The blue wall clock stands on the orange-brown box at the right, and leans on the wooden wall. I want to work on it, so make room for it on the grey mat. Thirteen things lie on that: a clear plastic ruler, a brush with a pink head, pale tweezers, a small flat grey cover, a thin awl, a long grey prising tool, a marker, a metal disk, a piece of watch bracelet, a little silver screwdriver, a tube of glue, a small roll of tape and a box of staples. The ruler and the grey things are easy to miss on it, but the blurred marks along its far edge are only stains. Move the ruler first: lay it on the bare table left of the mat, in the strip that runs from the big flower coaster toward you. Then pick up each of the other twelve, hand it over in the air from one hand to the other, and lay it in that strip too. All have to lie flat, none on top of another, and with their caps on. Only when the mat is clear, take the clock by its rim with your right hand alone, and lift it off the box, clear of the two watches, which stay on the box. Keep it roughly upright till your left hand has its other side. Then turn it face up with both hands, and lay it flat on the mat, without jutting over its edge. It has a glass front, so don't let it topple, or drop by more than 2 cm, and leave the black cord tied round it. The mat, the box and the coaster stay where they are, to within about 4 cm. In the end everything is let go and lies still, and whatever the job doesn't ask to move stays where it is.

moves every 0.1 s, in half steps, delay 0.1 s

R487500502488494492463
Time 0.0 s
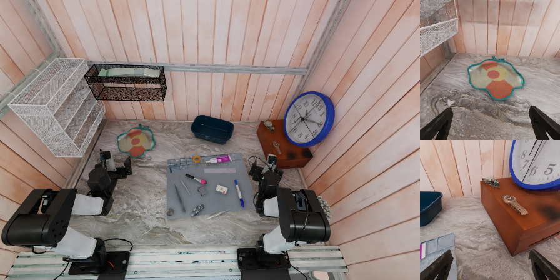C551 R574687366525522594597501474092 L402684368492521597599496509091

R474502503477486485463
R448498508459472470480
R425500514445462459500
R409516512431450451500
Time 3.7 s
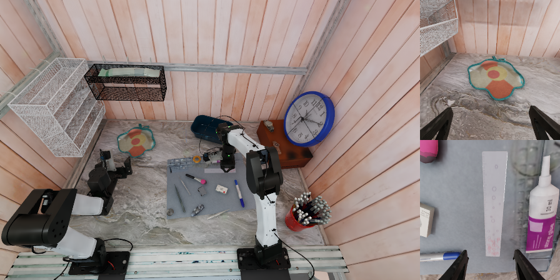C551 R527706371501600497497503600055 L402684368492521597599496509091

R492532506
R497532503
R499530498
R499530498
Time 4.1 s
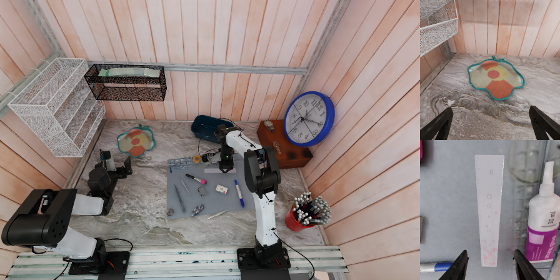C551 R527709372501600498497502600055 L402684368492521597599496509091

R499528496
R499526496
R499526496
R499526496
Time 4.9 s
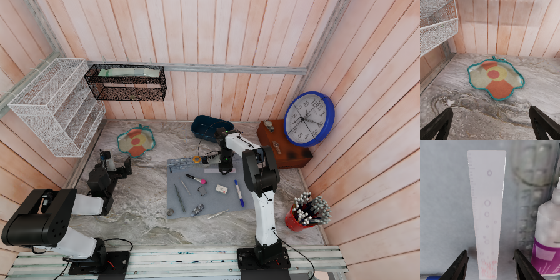C551 R526714372501600498497502600055 L402684368492521597599496509091

R500514494
R500512492
R500512492
R500512492
R500512492
R500512492
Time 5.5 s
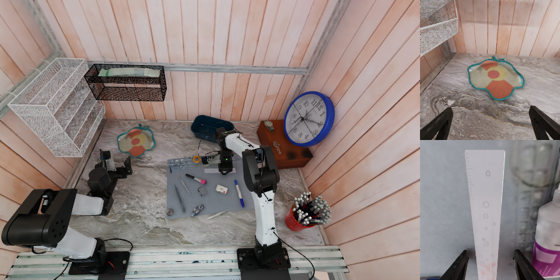C551 R526714372501600499497501600055 L402684368492521597599496509091

R500512492
R500512492
R500512492
R502512492
R502512492
R500508492499502498495 L500500500500500500495
R502506492499502498495 L500500500500500500495
R501506490498502499490 L500500500500500500490
R501506488496500499490 L500500500500500500490
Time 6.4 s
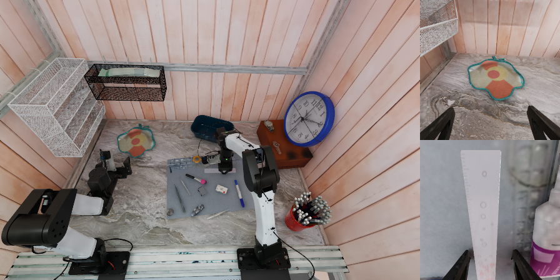C551 R526714372500600499498501600047 L402684368492521597599496509083

R501506488496500499490 L500500500500500500490
R503506490496502499490 L500500500500500500490
R503506490496502499490 L500500500500500500490
R503506490496502499490 L500500500500500500490
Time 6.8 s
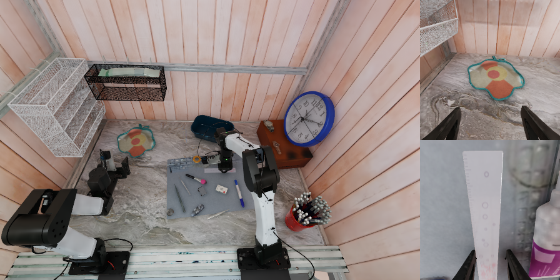C551 R526714372500600499498501600032 L402684368492521597599496509068

R501476490496500499490 L504488499502512492490
R499446489496500499490 L509474498502522486490
R490416485503512511490 L530454490503538476490
R479386488514526525490 L555434482505552468492
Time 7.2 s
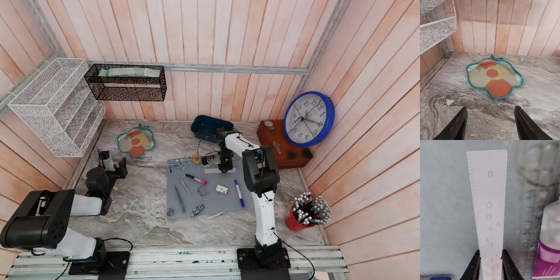C551 R526712370501600496498504600025 L402683367498521598600491504053

R462370487524544546495 L590432476503564461495
R450362486530558563495 L611440469499568460500
R435374486528564577495 L625456463493572460500
R423386493525564586505 L628460460489572459500
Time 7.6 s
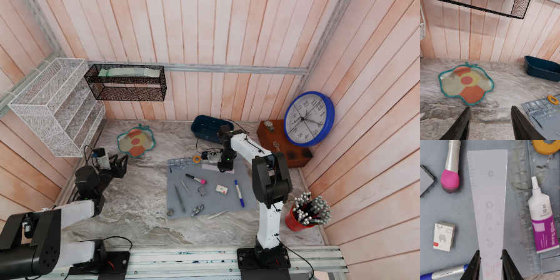C551 R521697362480598506521499598025 L414673363529516594594475476048

R414394494517560594500 L632462461488572461500
R409394499515556600500 L634460459488572463500
R402388501507548606500 L634460459487572465500
R398384500504540609500 L632462461487570467500
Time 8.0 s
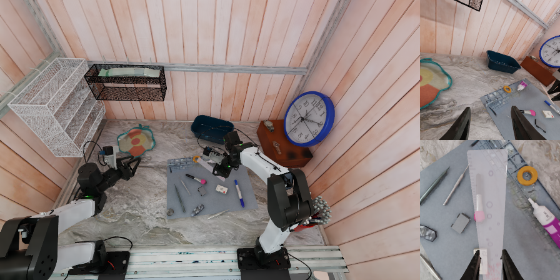C551 R510691354446583517548513587025 L433668358561512578574457448048

R394380501499528614500 L629470464482570470500
R393378496494516615500 L626468465483570472500
R388372491492502608500 L625464469487570473500
R387366488492492602500 L625462471486570475500
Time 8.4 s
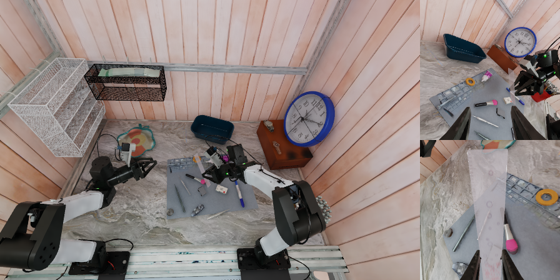C551 R497686349417553520548547574025 L453667354586510551546440434048

R395368489492480593500 L610468473485570479500
R406384488490474585500 L594468477485570481500
R429402492490470570500 L568474480488562484500
R446406493496470559500 L552480479489556488500
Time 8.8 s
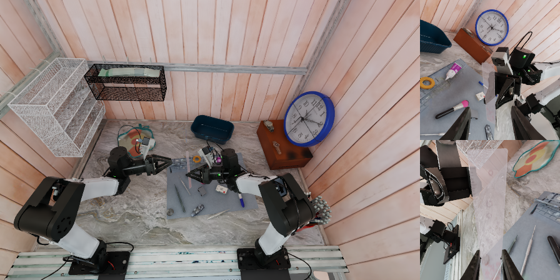C551 R481679345402518505517575564025 L470665353599503517514429431048

R470410498508478544500 L529484477494540492500
R484412504518488532500 L516482482499526496500
R491416508524494524500 L507486483501514496500
R495428511524498517500 L505488491502508499500
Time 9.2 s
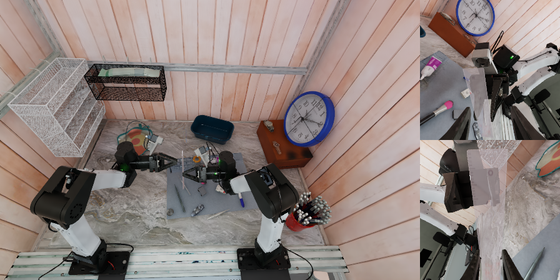C551 R478676344400507499505579561025 L472664351600501506505427432048

R494440513523500513500 L505490495502506499500
R496446513521500512500 L505492495502506499500
R497452512520502510500 L505492497
R500466506516502509500 L502494499
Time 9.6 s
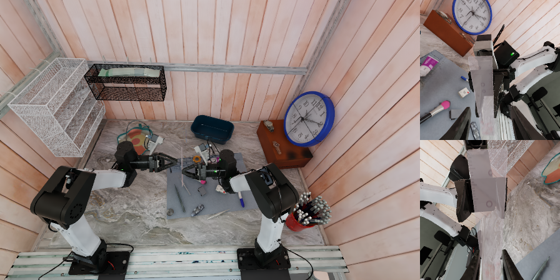C551 R477671345400503498501576566025 L472663351600501503503427431048

R501478502509502505500
R501484502506502502500
R501490502
R501496502
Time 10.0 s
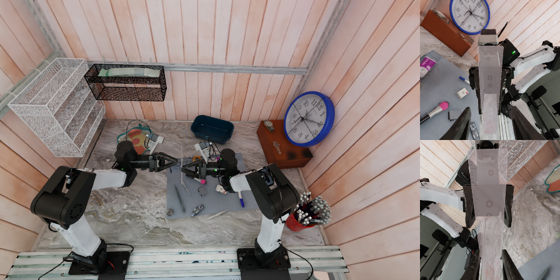C551 R478667345400501498499572569025 L473662351600500503502428431048

R501504504
R501510504
R501510502
R499508502
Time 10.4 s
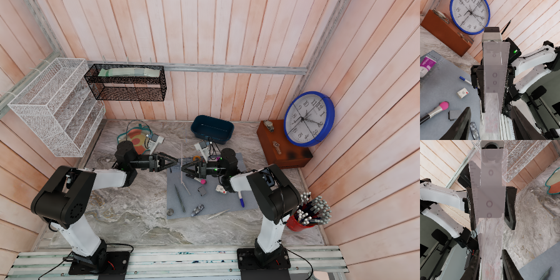C551 R478668345400501498499572569025 L473662351600500503502428431048

R499506502
R499504502
hold
hold
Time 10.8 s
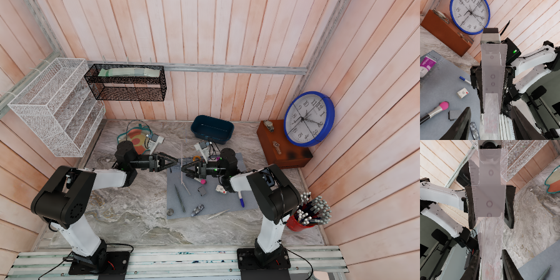C551 R478668345400501498500573569025 L473662351600500502502428431048

hold
L510502501
L519502499
L523502500
L514500502
L511500505
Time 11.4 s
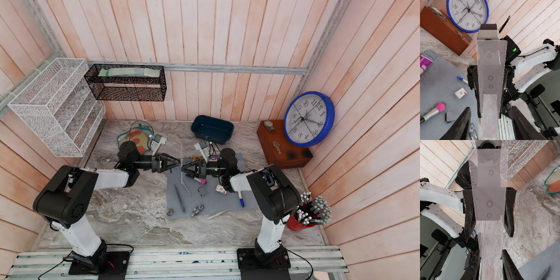C551 R477668345400501498500573569025 L476663349600501500501428431048

L513500506
L515500504
L515502504
L511502505
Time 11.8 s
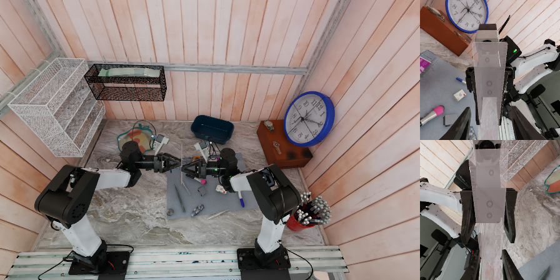C551 R477668345400501498500573569025 L478662349600500500501428431048

L507502506
L503502505
L501502504
L501502504
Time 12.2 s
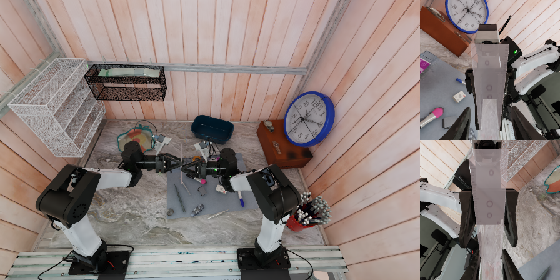C551 R477668345400501498500573569025 L479662350600500501501428431048

L499502504
L499502502
hold
hold
hold
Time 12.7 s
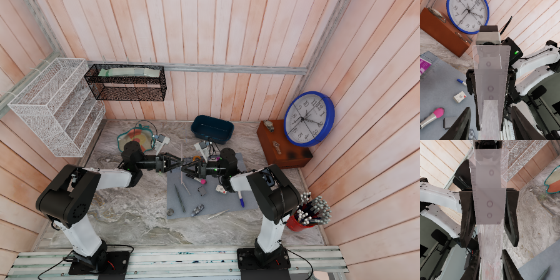C551 R477668345400501498500573569025 L479662350600500502502428431048

hold
L500502500500500500495
L500502500500500500495
L500502500500500500490
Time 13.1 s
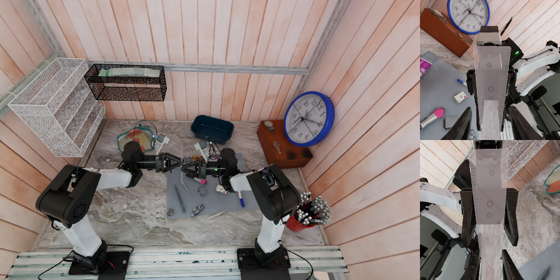C551 R477668345400502498500573569025 L479663350600500502502428431042

L500502500500500500490
L500502500500500500490
L500502500500500500490
L500502500500500500490
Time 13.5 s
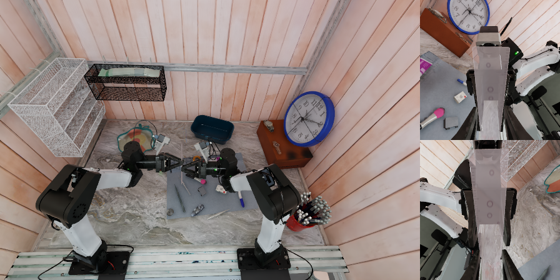C551 R477668346400502498500573569025 L479663350600500502502428431028

L501502498500500500490
L501502498502500501490
L501500498500500500490
L501502498500500500495
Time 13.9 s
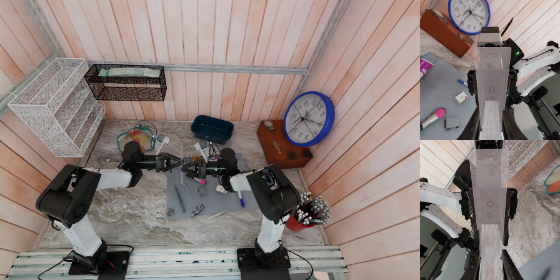C551 R477668346400501498500573569025 L479663351600500503502428430025

L501502498500500500495
L501502498500500500495
L499502498500500500505
L499502498
hold
R500500500500500500514
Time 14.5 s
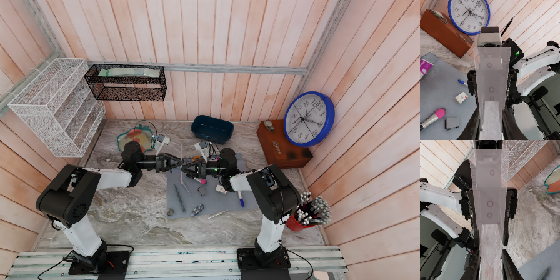C551 R477668346400501498500573569025 L479663351600500503502428430025

R500500500500500500514
R500500500500500500509
hold
hold
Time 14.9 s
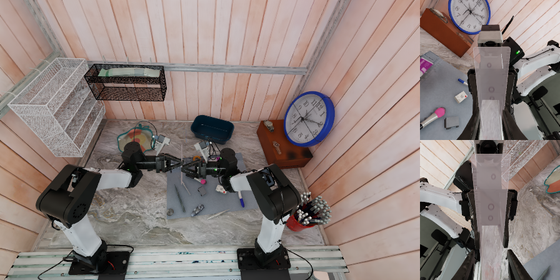C551 R477668346400502498500573569038 L479663350600501503502428431025

hold
R515502500 L481498501
R525502499 L461498499
R548508491491504493500 L429502492491490508500
R568514482483508487500 L403502489484478514500
R553526459474512476500 L392502477477468523500
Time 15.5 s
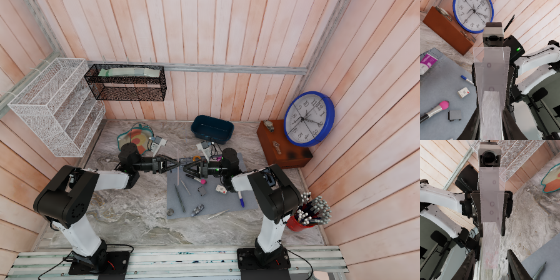C551 R482670346400504502504575565038 L471665350600504509509425435025

R527536443470512468500 L394510470471462529500
R495558438462516452500 L400536465460460538500
R478582438453520439500 L399562459451456546500
R472596444450522419500 L400584451442456556500
